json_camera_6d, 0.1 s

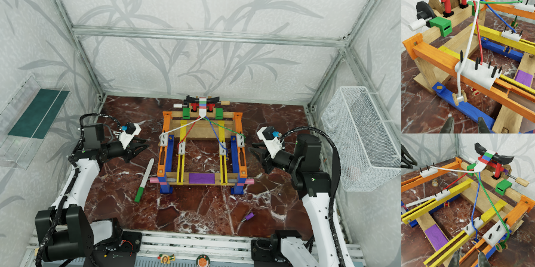R 176 49 788, -68 -30 67, 68 -59 42, 16. L -213 39 898, 78 -16 61, 53 68 -50, 21. Camera 967, 0 -57 -82
{"right": {"position": [0.176, 0.049, 0.788], "rotation": [-0.270, -0.745, -0.610, 0.682, -0.595, 0.425], "gripper": 0.016}, "left": {"position": [-0.213, 0.039, 0.898], "rotation": [0.333, -0.714, -0.616, 0.533, 0.682, -0.501], "gripper": 0.021}}

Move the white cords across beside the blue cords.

{"right": {"position": [0.175, 0.047, 0.785], "rotation": [-0.272, -0.739, -0.616, 0.680, -0.601, 0.420], "gripper": 0.016}, "left": {"position": [-0.219, 0.039, 0.918], "rotation": [0.341, -0.665, -0.664, 0.442, 0.737, -0.512], "gripper": 0.022}}
